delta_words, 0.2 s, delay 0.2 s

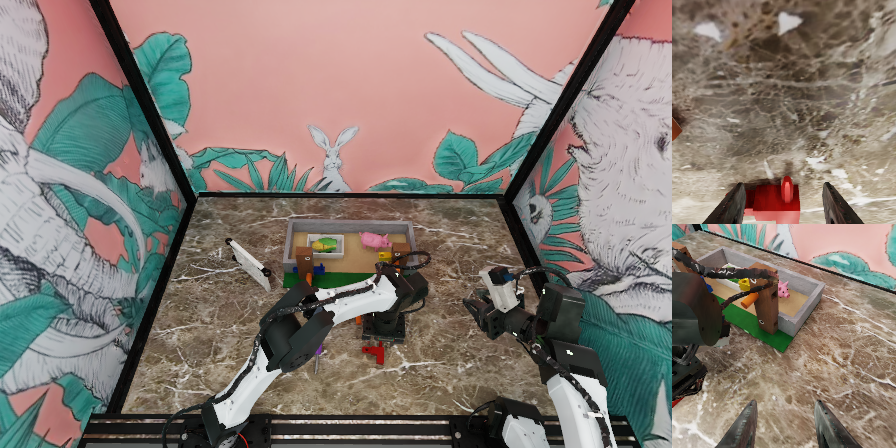R 320 692 349, -45 51 74, 86 0 52, 42. L 121 863 313, -1 99 -14, 99 -1 -11, 54. Camera 884, 0 77 64, 100 -1 0

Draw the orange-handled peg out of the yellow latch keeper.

R tipaway 0 open 1 L left 1 up 17 away 2 tipleft 1 open 1
